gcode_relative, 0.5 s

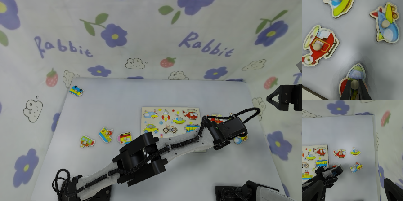R 277 -356 303, 47 -1 -88, -2 -100 0, 94. L 237 -246 27, 25 -43 -87, -88 -47 -2, 12. Camera 56 50 678, 48 1 -88, 3 -100 0

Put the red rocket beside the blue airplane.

T1 G91 G1 X0.0 Y0.0 Z0.0 A0.0 B0.0 C0.0 S93.7
T2 G91 G1 X0.4 Y-1.2 Z-14.0 A0.0 B0.0 C-0.7 S0.0
